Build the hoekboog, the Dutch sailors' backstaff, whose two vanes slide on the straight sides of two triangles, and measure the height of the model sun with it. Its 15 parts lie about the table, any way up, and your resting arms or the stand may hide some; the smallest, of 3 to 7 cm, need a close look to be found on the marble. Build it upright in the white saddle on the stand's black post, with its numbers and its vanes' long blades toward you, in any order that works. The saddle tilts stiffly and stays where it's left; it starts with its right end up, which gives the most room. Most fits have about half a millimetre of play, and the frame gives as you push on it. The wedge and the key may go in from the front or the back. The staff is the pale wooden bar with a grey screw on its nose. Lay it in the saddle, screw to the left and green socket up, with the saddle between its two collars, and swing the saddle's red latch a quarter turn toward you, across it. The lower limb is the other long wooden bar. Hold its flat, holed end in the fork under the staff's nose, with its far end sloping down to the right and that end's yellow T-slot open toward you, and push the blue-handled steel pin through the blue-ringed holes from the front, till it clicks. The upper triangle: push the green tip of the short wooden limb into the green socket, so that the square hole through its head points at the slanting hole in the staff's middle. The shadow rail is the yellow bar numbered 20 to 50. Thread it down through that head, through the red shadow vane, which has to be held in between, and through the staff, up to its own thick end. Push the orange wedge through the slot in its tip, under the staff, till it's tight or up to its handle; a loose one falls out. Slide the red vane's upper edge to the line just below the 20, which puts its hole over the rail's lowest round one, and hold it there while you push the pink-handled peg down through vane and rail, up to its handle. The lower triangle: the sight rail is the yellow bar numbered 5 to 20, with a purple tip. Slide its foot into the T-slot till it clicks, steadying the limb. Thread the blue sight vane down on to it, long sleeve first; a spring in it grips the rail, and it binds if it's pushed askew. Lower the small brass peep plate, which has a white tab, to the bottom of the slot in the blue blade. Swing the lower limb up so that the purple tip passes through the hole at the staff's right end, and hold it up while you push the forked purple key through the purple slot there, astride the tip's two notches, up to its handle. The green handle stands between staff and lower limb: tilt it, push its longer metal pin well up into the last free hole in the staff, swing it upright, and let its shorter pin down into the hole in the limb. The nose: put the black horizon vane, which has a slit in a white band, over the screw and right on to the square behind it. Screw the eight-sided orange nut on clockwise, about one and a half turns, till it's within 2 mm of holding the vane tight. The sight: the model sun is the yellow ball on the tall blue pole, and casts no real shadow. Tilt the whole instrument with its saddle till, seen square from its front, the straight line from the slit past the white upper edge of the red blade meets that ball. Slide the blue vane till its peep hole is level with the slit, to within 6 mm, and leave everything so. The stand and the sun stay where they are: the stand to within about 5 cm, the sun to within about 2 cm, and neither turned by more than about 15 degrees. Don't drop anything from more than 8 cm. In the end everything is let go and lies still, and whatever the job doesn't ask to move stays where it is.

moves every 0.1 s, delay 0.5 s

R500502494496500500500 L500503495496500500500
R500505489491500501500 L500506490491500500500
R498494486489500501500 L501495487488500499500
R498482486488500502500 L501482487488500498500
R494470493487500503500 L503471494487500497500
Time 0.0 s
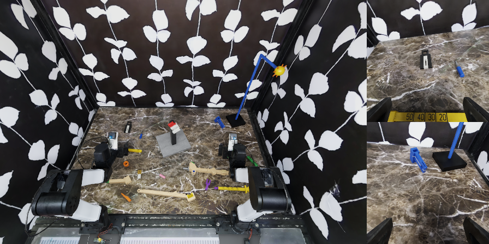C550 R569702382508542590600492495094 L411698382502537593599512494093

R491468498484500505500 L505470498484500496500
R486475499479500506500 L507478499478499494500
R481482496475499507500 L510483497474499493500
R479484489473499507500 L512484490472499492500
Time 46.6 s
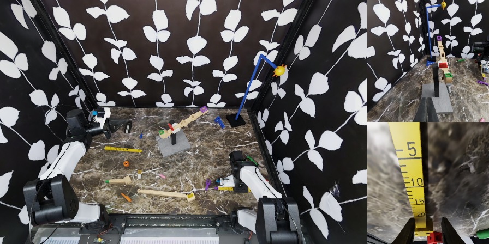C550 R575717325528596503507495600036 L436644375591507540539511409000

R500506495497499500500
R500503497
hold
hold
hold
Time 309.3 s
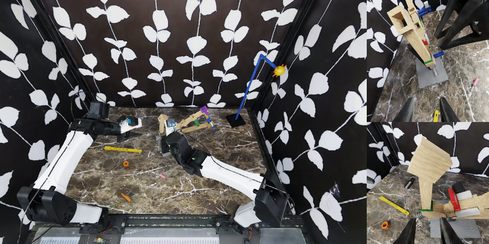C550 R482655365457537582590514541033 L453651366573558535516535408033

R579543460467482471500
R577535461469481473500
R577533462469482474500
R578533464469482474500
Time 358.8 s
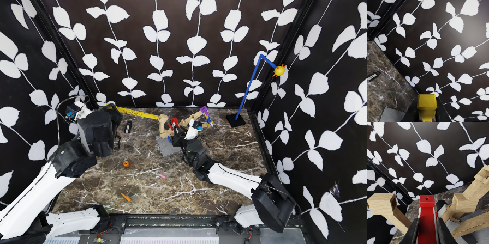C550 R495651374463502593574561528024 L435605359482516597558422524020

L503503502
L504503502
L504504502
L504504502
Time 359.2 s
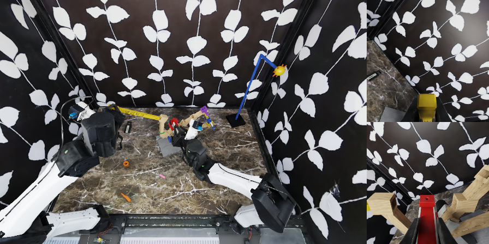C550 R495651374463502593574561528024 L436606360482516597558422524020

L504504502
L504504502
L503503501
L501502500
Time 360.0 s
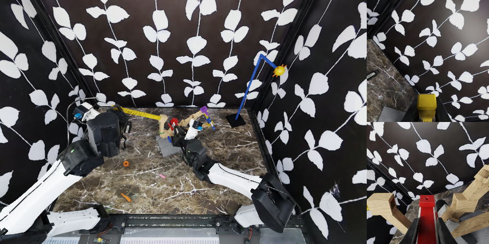C550 R495651374463502593574561528024 L438608361482515597558422523020

L498503500501501499490
L497504499502502498490
L499505500502502498490
L502503501
L504502502
L505503503
L507504503
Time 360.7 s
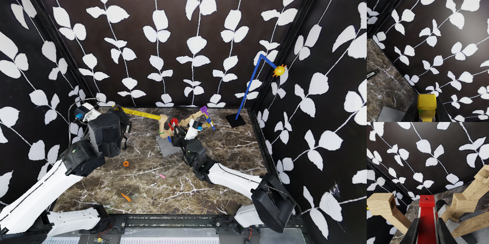C550 R495651374463502593574561528024 L439609361482515597557421523020

L507505504
L508506504
L509506504
L508505504
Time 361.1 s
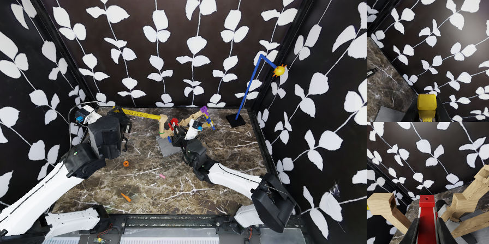C550 R495651374463502593574561528024 L438610361482514597556420521020

L508505504
L507505504
L507505503
L506505503
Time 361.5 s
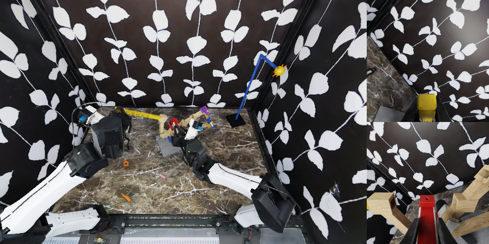C550 R495651374463502593574561528024 L440611362483514598556420521020

L507505503
L506505503
L506505503
L506505503
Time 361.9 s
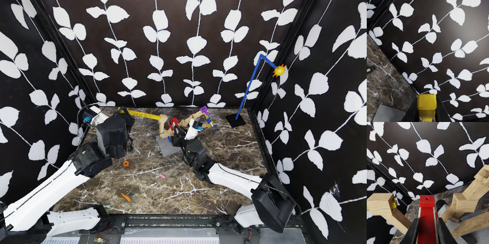C550 R495651374463502593574561528024 L442613363484514598556420521020

L506505503
L507505503
L507506504
L507505503
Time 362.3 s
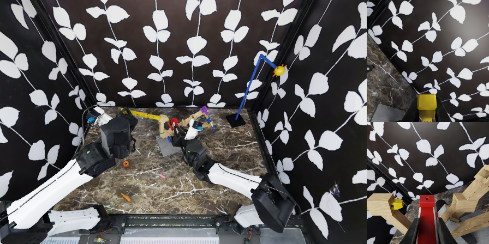C550 R495651374463502593574561528024 L444614363484514598556420521020

L505504503
L503503502
L501502501
hold
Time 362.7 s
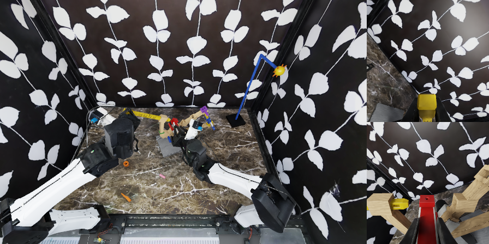C550 R495651374463502593574561528024 L446616364484514598557420521020

hold
hold
R501498500501499500490
R502496501501498499490
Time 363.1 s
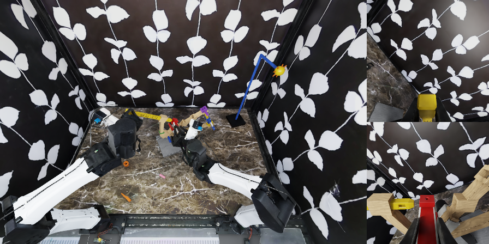C550 R495651374463502593574561528024 L448617365484514598557420521020

R502496500
R501496499
R500496498
R500495498
R501495498
R501495499
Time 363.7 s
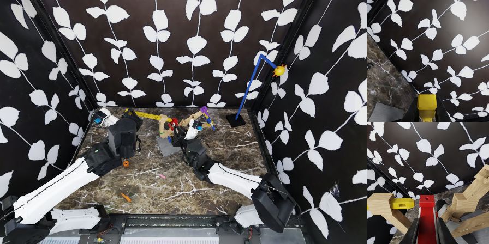C550 R495651374463502593574561528024 L448617365484514598557420521020

R502495499
R502495499
R501496499
hold
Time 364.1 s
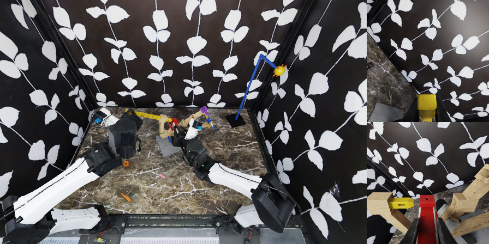C550 R495651374462503592574561529024 L448617365484514598557420521020

hold
hold
hold
L503502501
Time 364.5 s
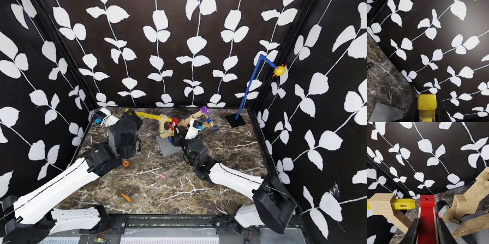C550 R496650374461502592574560530024 L448617365484514598557420521020

L505504502
L505505503
L505505503
L505505502
L505504502
L505505502
L505505503
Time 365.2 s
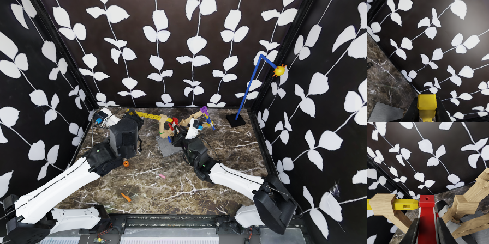C550 R496650374461502592574560530024 L449618365484514598557420521020

L505505502
L505505502
L506506503
L506506503
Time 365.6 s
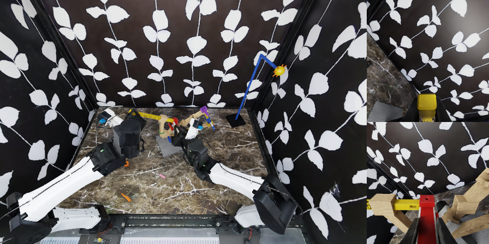C550 R496650374461502592574560530024 L451619366484514598557420520020

L507507503
R498498499 L508507503
R497498499 L507508503
R497498499 L507508503
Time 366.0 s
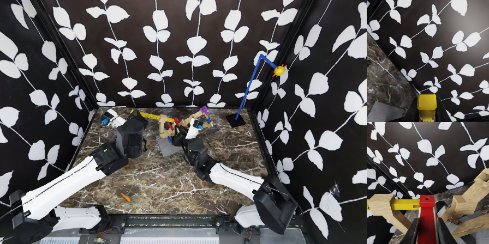C550 R496650374462502592575560529024 L452620367483513598557420521020

R497498499 L506507504
R497498499 L506508504
R497498499 L506507504
R497498499 L506507504
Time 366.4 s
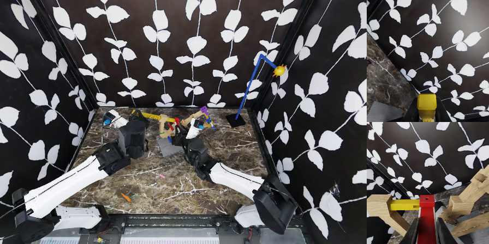C550 R497651375463503593575560528024 L453621367483513598557420520020

R497498499 L500500500500500500490
R498498499
R498498499
R498498499
R499498499
R499499499 L502502500
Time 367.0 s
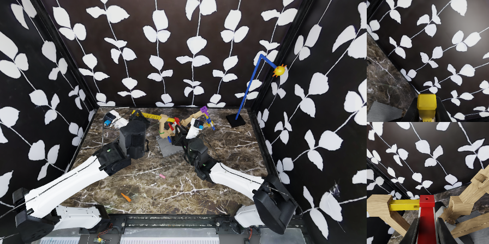C550 R497651375463503593575560528024 L453621367482513598557420520020

L503503500
L504504501
L505505502
L506506502
L507506503
L508507504
L509508505
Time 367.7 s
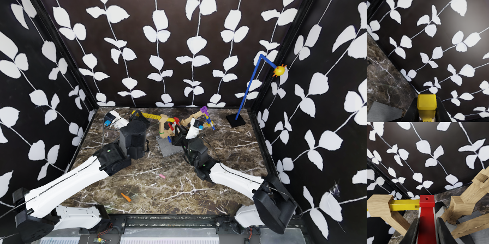C550 R497650375463502593575560529024 L453621367482512598557420521020

L509508505
L508508505
L507508505
L507508504
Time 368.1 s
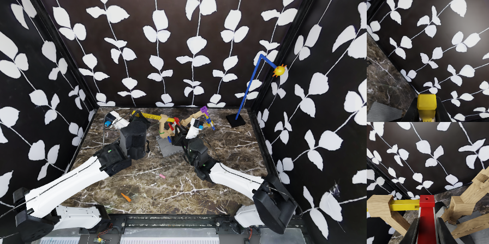C550 R497650375463502593575560529024 L453621366481512598557420521020

L507508504
L507508504
L507508504
L507508504
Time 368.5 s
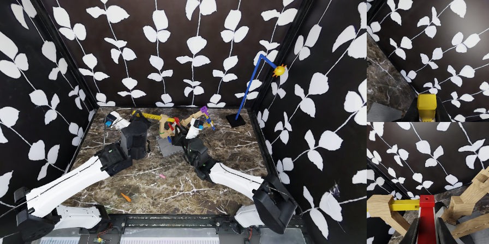C550 R497650375463502593575560529024 L453621366481511597557420521020

L503503504498502500490
L499499503496502500490
L499499503496502500490
L501499502497503500490
L501500502498503500490
R505504502 L501500501498502500490
R507505504498503498490
R507506504498504498490
R507506504498503498490
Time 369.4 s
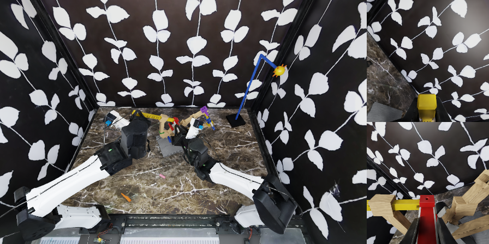C550 R496650374461501592574560531024 L453621367480513597557420522020

R507505504498503498490
R506505503498503498490
R504505502498502499490 L501498499
R503505502 L501498499
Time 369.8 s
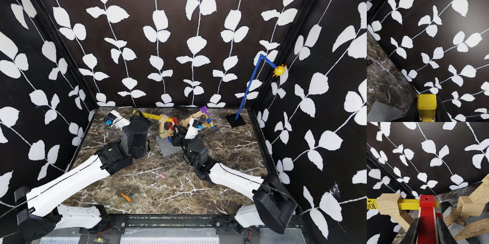C550 R495649373459500591572561533024 L454621367481513597556420522020

R503504502 L500498499
R503504502 L500498499
R503504502 L499498499
R503504502 L499498499
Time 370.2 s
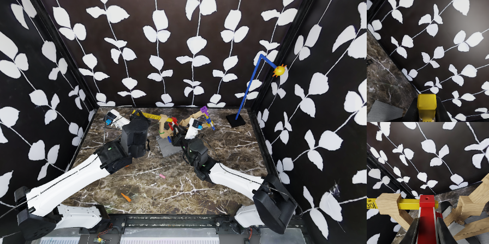C550 R495649373459500591572561533024 L453621367481514597556421523020

R502504502 L499498499
R502504502 L499498499
R502504502 L499498499
R502504502 L499498499
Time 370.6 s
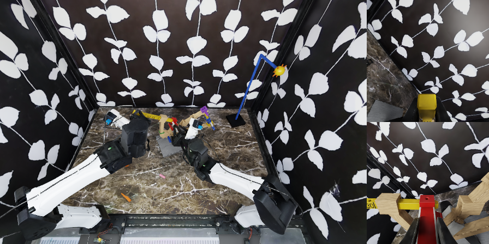C550 R495649373459501591572561532024 L453621368482515597557421523020

R502503501 L499498499
R502503501 L499498499
R502503501 L499498499
R502503501500502499514 L499498499
R502503501500502499510 L499498499
R502503501500502499508 L499498499
R497501498 L498499500
R497501498 L497499500
R497501499 L497499500
R497501499 L498499500
R497501499 L498499500
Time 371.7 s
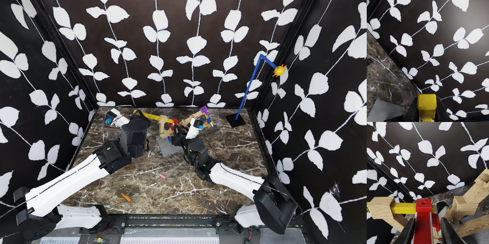C550 R496650374461502592574561530034 L454621367484515597558422522020

R500503500 L500501501
R503505502 L502503502
R503505502 L503503502
R500500500 L500500500500500500490
R500500500500500500500
hold
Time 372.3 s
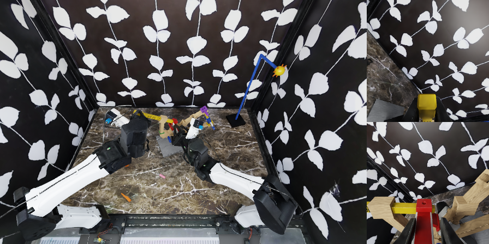C550 R496650374461501592574561530033 L454621367484515597558422522020

hold
L500500500500500500509
hold
hold
